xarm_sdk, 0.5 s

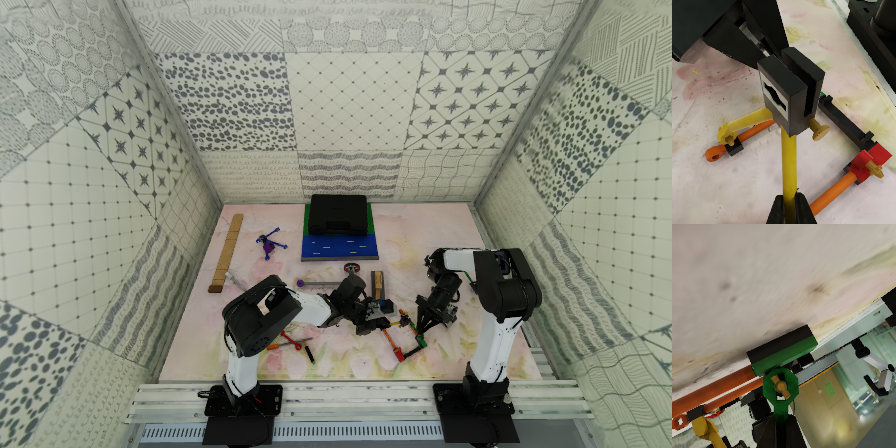R 171 -197 50, -62 51 -60, -78 -43 45, 6. L 189 -97 51, -14 -85 -50, -99 13 5, 7. Camera -99 53 877, 64 0 -77, -1 -100 -1
right.set_servo_cartesian([170.9, -196.9, 49.9, 143.2, 41.6, -87.6])
right.set_gripper_position(58)
left.set_servo_cartesian([188.9, -96.6, 50.8, 174.7, -59.7, -93.2])
left.set_gripper_position(66)

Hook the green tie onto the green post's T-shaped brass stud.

right.set_servo_cartesian([172.3, -196.4, 48.6, 133.1, 37.4, -94.3])
right.set_gripper_position(0)
left.set_servo_cartesian([189.3, -96.1, 50.4, 174.6, -59.6, -93.0])
left.set_gripper_position(0)
